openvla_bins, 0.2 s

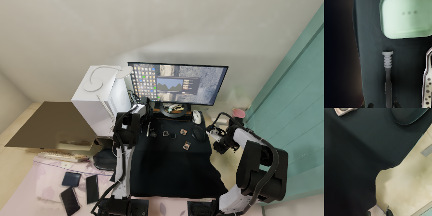R 303 220 817, -15 45 88, 79 -48 38, 12. L -143 107 1036, -15 43 89, 97 23 6, 15. Camera 930, -1 -63 -78

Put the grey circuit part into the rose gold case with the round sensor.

128 128 128 128 128 128 32 132 129 123 122 145 151 42
